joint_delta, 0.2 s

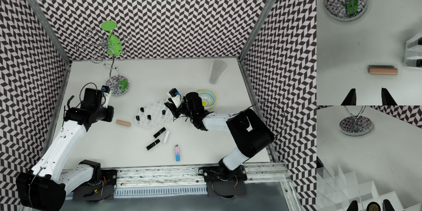R joints 29 92 34 32 -17 -9, 345 -54 102, 62 66 -42, 74 -67 3, 29. L joints -15 60 51 -46 0 -1, 269 233 167, 55 -14 -83, -25 -97 0, 30. Camera -155 16 933, 50 -2 -86, -3 -100 0

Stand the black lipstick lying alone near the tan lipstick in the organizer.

R560420544318564438499 L500500494497497500499
